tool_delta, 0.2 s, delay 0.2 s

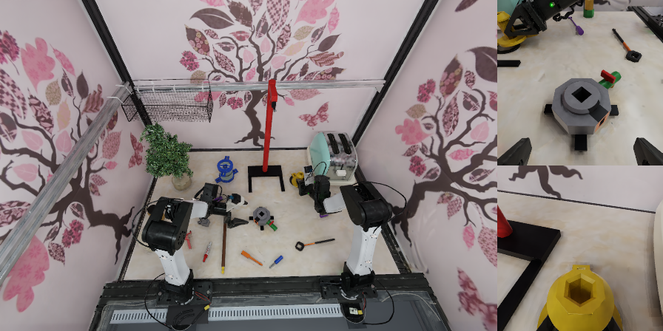R 261 845 613, -28 42 87, 96 2 29, 28. L -25 819 417, 93 37 3, 3 1 -100, 87. Camera 894, -1 76 65, 100 1 0

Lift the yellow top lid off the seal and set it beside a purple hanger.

R486511420499508498472 L500500500500500500501
